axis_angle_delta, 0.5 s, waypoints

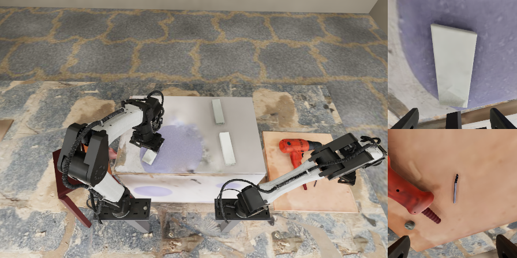R 160 -658 103, 3 7 -100, -53 -85 -8, 93. L 228 144 220, -6 2 -100, -36 -93 0, 76. Camera -186 -30 1007, 55 -1 -84, 0 -100 2

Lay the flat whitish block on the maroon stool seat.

right position: 0.0 0.0 0.1; rotation: -0.82 -0.47 -0.34 0.4; gripper: 9.4
left position: 1.2 -0.4 -3.0; rotation: -0.37 -0.93 -0.01 3.2; gripper: 7.6
